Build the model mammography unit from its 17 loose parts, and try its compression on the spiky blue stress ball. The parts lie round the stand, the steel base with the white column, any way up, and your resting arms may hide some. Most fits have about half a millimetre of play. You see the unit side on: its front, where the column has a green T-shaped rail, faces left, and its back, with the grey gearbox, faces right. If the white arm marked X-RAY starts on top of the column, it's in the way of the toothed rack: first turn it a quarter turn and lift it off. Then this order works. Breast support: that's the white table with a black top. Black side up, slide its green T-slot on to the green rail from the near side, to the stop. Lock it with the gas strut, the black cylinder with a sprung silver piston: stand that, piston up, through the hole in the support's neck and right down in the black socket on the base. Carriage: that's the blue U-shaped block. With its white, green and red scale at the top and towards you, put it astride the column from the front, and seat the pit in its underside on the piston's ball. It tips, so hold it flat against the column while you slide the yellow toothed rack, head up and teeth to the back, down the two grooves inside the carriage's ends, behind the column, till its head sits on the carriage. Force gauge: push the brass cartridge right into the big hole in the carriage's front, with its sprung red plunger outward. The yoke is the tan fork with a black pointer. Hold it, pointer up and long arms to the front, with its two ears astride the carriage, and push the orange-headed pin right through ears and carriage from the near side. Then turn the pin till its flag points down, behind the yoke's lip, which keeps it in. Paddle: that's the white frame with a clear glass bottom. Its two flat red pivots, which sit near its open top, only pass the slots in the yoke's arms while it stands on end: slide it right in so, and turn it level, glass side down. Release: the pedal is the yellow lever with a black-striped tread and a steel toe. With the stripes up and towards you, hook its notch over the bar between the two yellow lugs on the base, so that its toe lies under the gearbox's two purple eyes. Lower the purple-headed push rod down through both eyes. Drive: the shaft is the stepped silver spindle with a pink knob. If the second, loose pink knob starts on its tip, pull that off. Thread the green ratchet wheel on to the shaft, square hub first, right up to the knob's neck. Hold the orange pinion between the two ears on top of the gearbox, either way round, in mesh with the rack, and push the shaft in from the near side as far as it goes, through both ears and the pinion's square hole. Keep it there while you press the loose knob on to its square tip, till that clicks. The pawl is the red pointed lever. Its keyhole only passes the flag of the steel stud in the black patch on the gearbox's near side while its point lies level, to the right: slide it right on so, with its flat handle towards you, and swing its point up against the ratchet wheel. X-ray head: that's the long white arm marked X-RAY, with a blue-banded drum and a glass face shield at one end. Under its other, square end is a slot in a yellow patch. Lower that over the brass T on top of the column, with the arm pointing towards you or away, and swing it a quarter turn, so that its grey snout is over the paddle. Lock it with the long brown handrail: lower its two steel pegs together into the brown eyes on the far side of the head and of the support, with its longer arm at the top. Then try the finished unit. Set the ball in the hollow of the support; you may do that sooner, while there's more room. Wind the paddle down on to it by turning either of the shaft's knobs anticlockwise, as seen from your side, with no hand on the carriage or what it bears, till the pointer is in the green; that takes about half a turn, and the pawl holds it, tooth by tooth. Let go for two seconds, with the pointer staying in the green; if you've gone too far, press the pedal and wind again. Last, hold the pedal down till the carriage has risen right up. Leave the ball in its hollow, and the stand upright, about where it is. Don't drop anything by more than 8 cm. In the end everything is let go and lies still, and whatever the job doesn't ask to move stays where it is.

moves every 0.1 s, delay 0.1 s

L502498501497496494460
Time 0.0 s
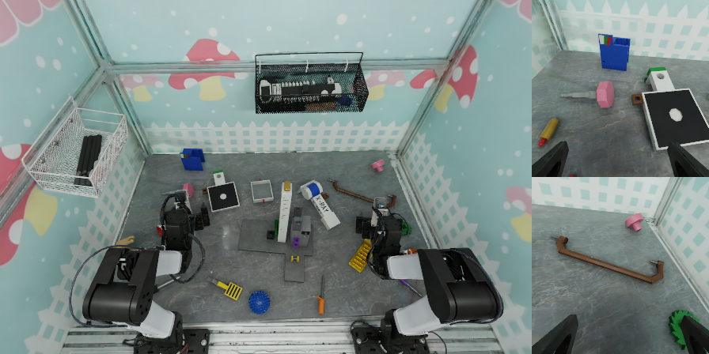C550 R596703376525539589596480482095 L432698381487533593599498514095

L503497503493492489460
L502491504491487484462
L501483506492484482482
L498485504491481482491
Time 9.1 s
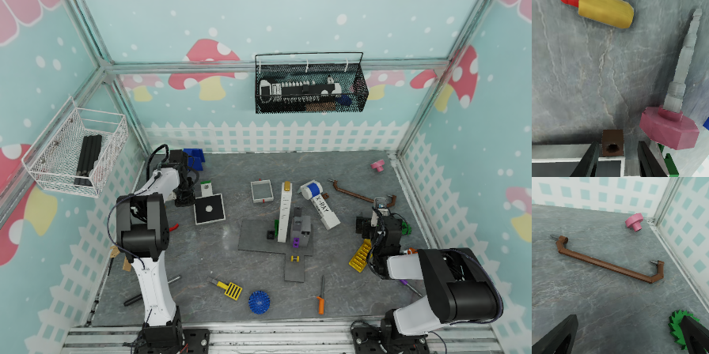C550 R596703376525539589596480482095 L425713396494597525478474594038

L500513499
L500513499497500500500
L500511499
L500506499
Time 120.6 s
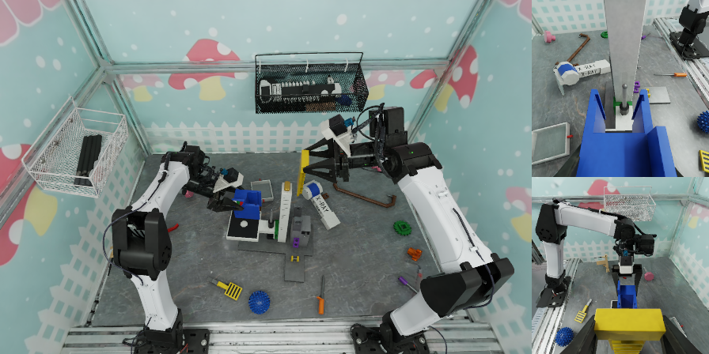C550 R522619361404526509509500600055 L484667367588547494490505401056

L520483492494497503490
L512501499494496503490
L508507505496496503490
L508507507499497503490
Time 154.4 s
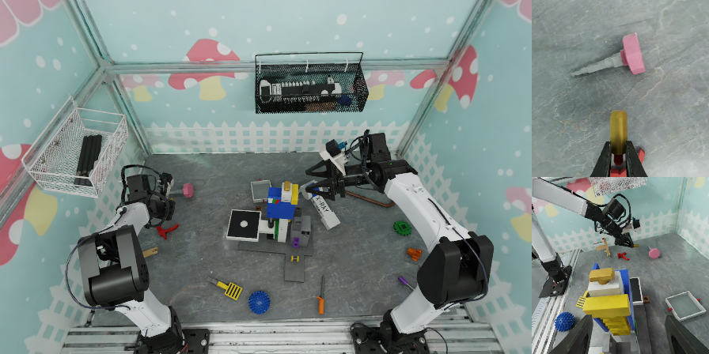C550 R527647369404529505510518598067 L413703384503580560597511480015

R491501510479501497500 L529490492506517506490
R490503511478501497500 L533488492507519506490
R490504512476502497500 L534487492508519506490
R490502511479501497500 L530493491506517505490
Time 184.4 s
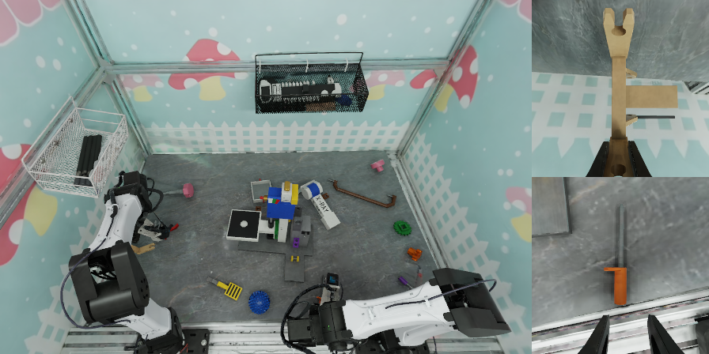C550 R542714299511591541598497481036 L389690345444583495512502401020

R493512509
R496513509
R497512509
R496510508
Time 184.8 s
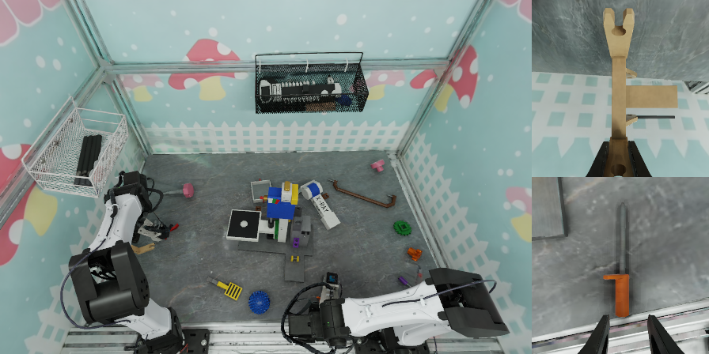C550 R542717300509591540598499480036 L389690345444583495512502401020

R496510508
R496510508
R497510508
R497507507
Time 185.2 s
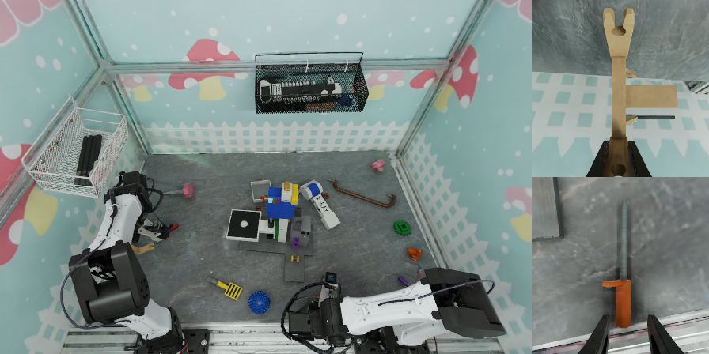C550 R542720301509591540598499481036 L389690345444583495512502401020

R497504506
R497502505
R498502505
R498502505
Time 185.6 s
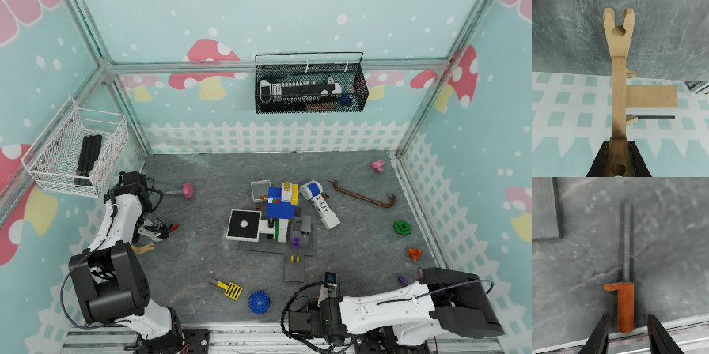C550 R542720302508591540598500481036 L389690345444583495512502401020

R498502505
R499502504
R499500504
R499499503
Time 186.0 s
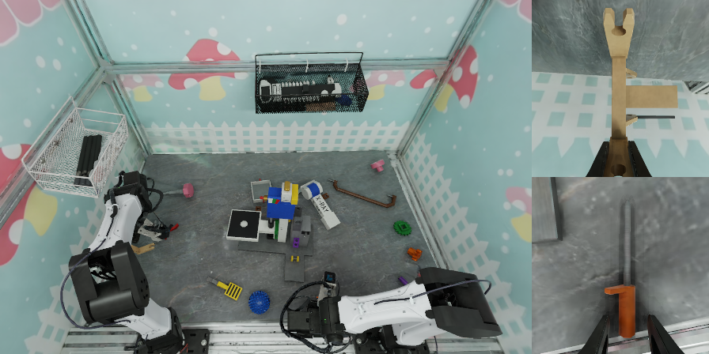C550 R541721302509591540598500480036 L389690345444583495512502401020

R500500502
hold
hold
R500500500500501500464
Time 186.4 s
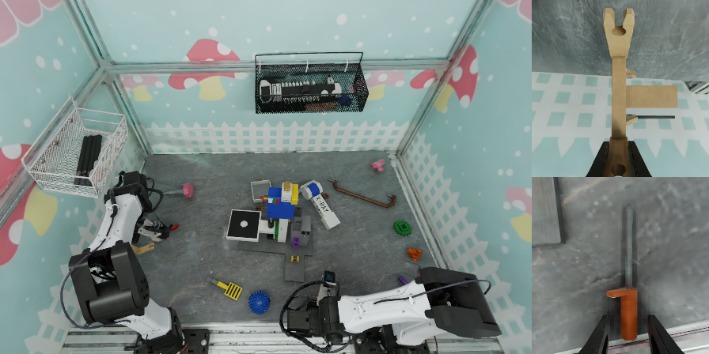C550 R541721303508591541598500480036 L389690345444583495512502401020

R500500500500501500464
R500500500500501500486
R500500499500500500488
R500500499500500500488
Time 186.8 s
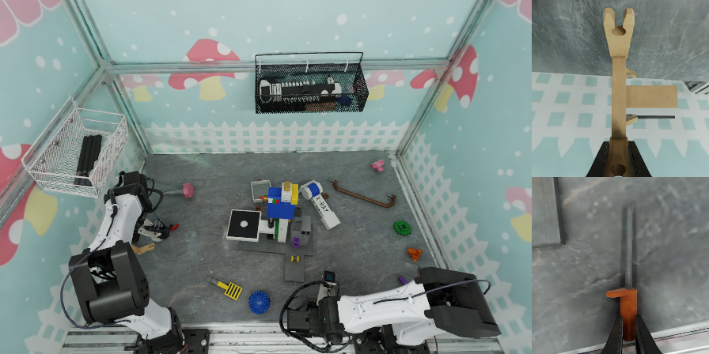C550 R541721303509591542598500480013 L389690345444583495512502401020

R500500499500500500488
R500492499
R501485499
R501477499
R498471499
R498477500
R501486500
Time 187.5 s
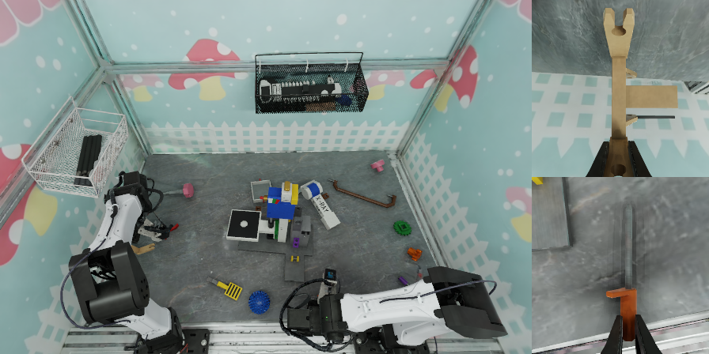C550 R541716303509591542598500480013 L389690345444583495512502401020

R503493499
R501494499
R499494499
R499494500
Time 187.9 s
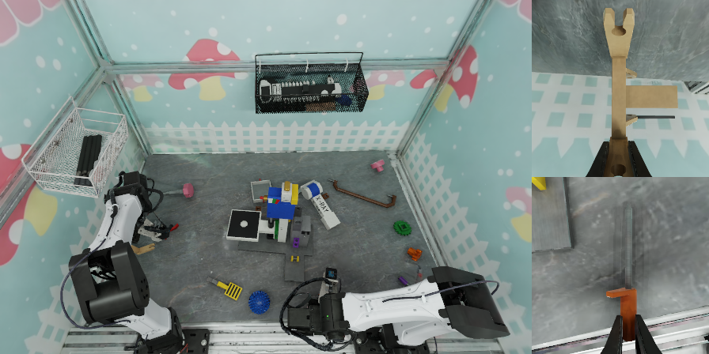C550 R542715303510590542598498480013 L389690345444583495512502401020

R498494500
R497495500
R498497500
hold
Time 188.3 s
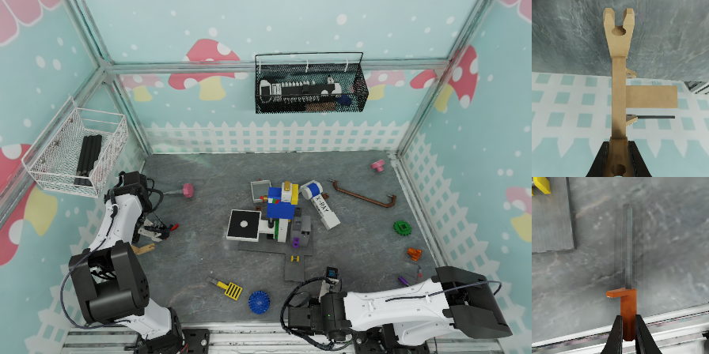C550 R542713303509590542598500480013 L389690345444583495512502401020

hold
hold
R491492504501500508490 L508494508507497496490
R482484509503499516490 L516488516514495492490
R474476513504498522490 L523481523520492488490
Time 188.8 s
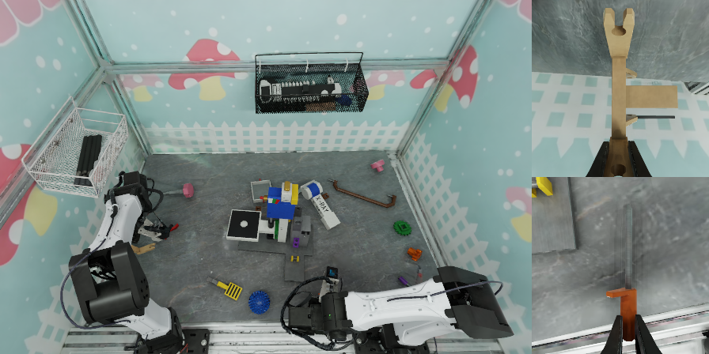C550 R541712303506591542598503479013 L389690345445583496513503401020

R470474516505498524490 L527476527524491486490
R470476517506497524490 L530476526524489484490
R469477516506497524490 L532479523523488482490
R468476516506496525490 L534482520521488481490
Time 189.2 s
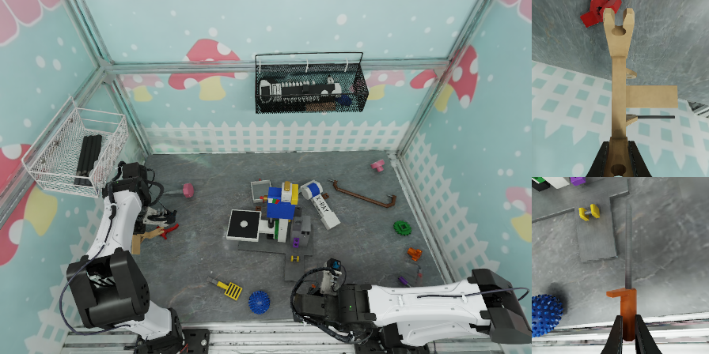C550 R533703307484588545594528480013 L396684352454588509521521405020

R468477516506496525490 L535483519521487480490
R466477516507496525490 L536485517521486479490
R464476515506496526490 L537486516520485478490
R462475514506495527490 L537488515519485477490
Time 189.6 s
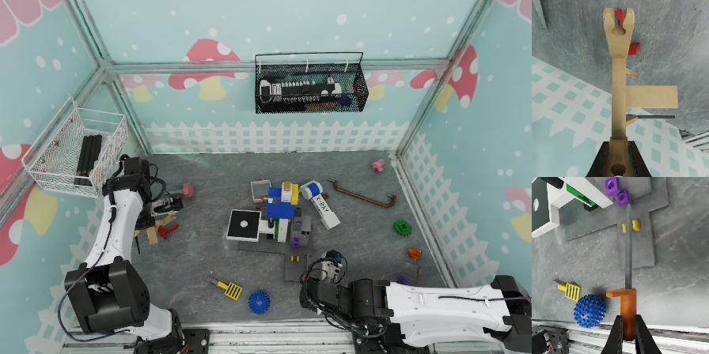C550 R526696312464579550584550482013 L405680355466592520536533413020

R461472513506495528490 L537490515518484476490
R460470512506494529490 L537493514517484475490
R459467512506494530490 L537496513516484475490
R459465512506494531490 L538501512515483474490
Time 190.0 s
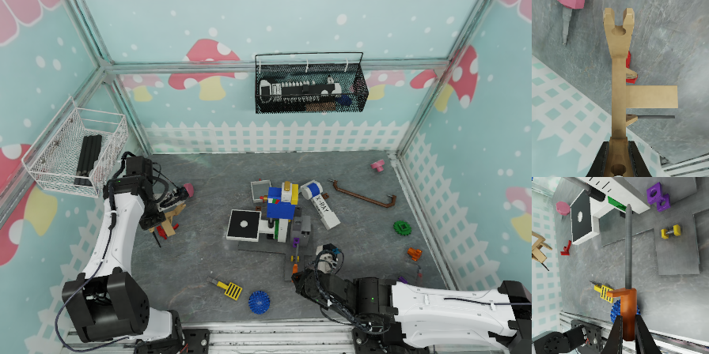C550 R518689317447566553571569485013 L414678357479593530555536425020

R459463512507494532490 L538503513514483474490
R459461512507494533490 L537502515513483473490
R459460512508494533490 L537501517513483473490
R460459511508493533490 L536500518513483472490
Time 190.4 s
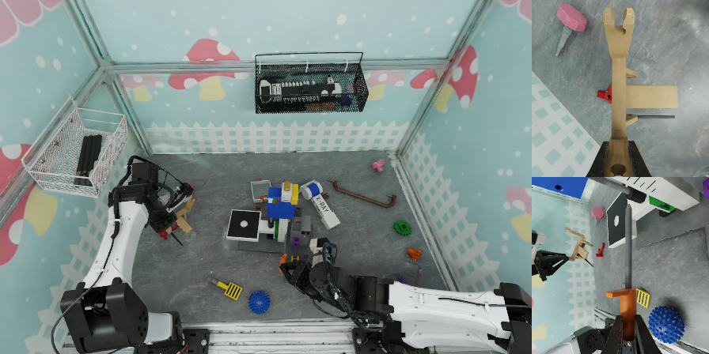C550 R510682322432548555551585489013 L423680357493593535573529438020

R461456511509493534490 L537499518513484472490
R471462506508494527490 L536497519512484471490
R480468501506495520490 L537494520512485471490
R489474498505495515490 L537492521512486470490
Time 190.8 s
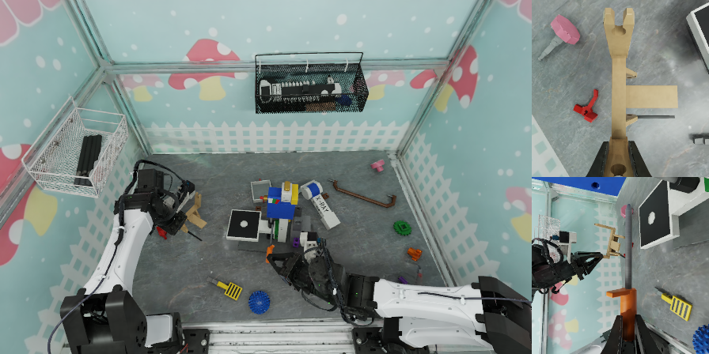C550 R501676325423530556532594493013 L432683358507591542587515453020

R492482498504496511490 L537489521511486470490
R494487497503496508490 L536486522511487470490
R495490497503496507490 L536483522511488469490
R496492498503497505490 L535480521510489469490
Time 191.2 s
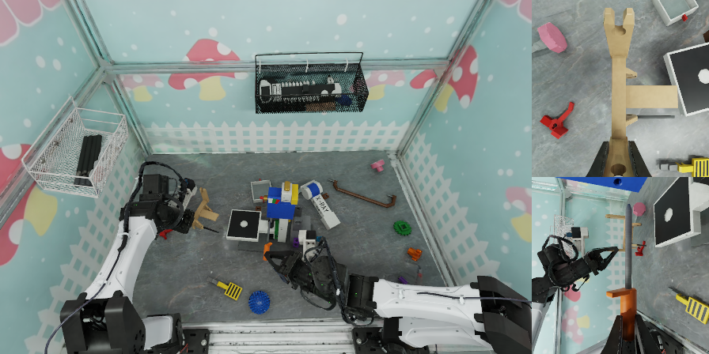C550 R499673325420524555526596495013 L440684360520585548595496468020

R496492499502498505490 L535478520510489468490
R497492500502499504490 L534475519509490468490
R498495500 L534474517509491468490
R500498501 L532472515508492468490
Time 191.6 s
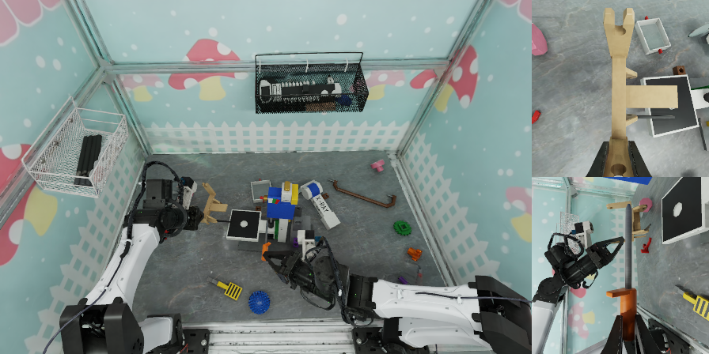C550 R498671325418520553522598497013 L448683362533576555594473480020

L531472514507493468490
L528473511506494467490
L527474509505494467490
L525477505505495467490
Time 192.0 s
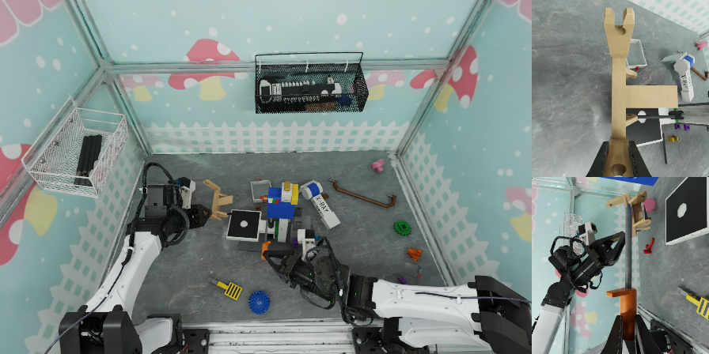C550 R498671325417519553521598498013 L454681363546566560585449491020

L524477504504496468490
L523478503504497468490
L522479504503498468490
L522480502503500468490
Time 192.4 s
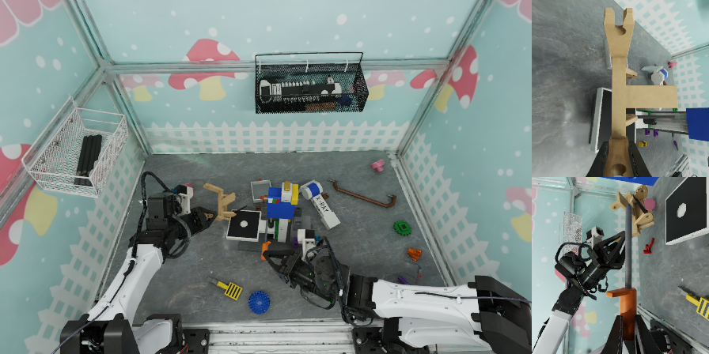C550 R498671325417519553521598498013 L459681361556554563569427502020

L521480502503501468490
L523477501504504468490
L524474500505506468490
L526470498506510469490
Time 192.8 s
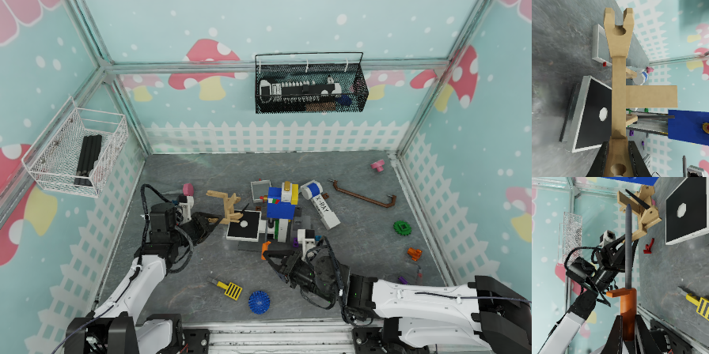C550 R498671325417519553521598498013 L463684359566541563545411510020

L527470497507513470490
L528468493507517472490
L527467490508519475490
L522466490510517481490
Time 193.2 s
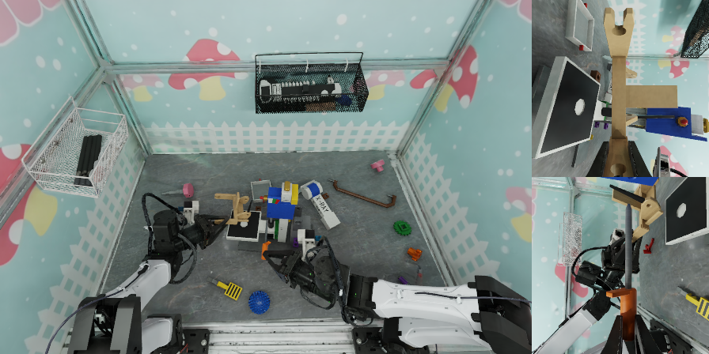C550 R498671325417519553521598498013 L469683358578523558520403512020

L521469490511514486490
L519473491511511491490
L517478492509510493490
L514483493508508495490
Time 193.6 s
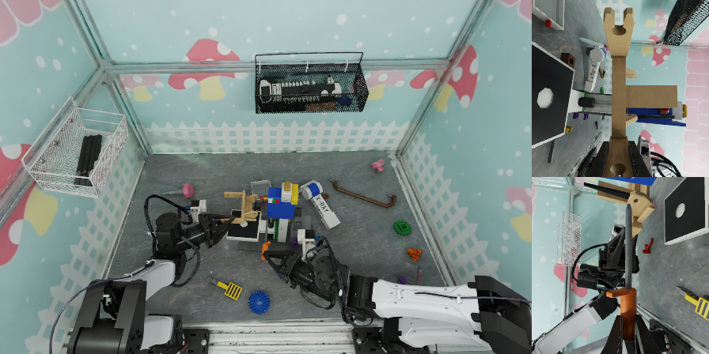C550 R498671325418519553521598498013 L475679356586511551508401508020

L512486494507507495490
L513488494507507496490
L512489494506506496490
L510489495507506497490
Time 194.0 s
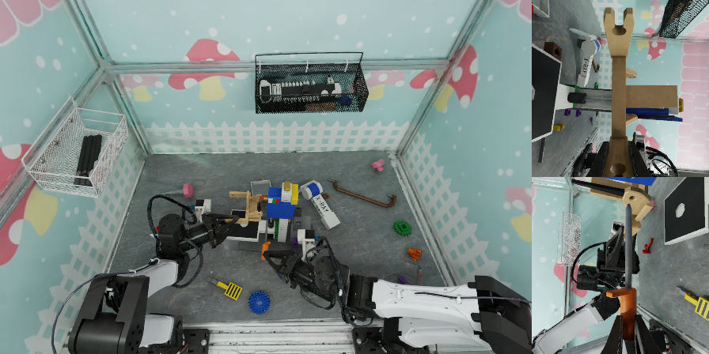C550 R498671325418519553521598498013 L478677355588507547504400507020

L506489496507504497490
L504490498506503498490
L503491498506503499490
L503491498506503499490
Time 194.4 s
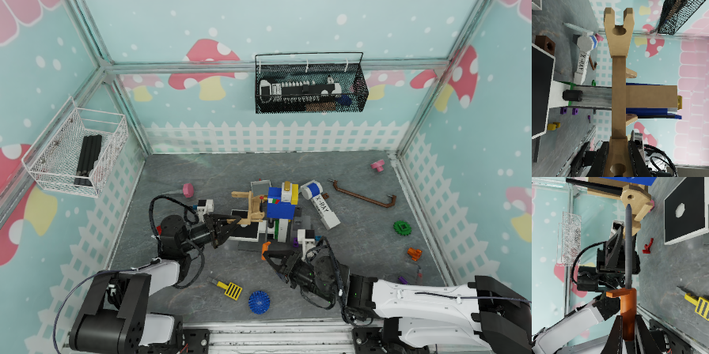C550 R498671325418519553521598498013 L479677354589505546503400507020

L503491498506503499490
L503492498506503499490
L503493499505503499490
L502495499503502500490
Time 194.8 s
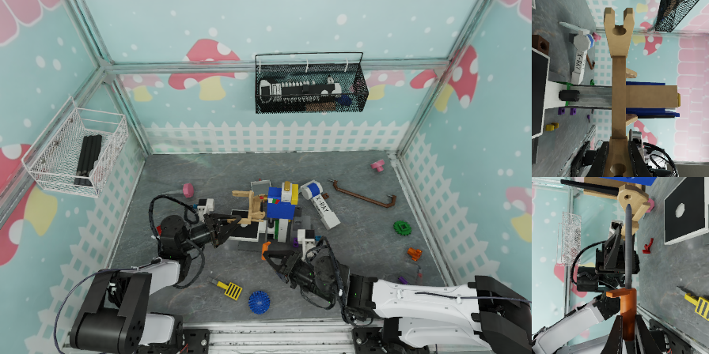C550 R498671325418519553521598498013 L480676354589504545502400504020

L501496500
L500497501
L500497501
L500497501
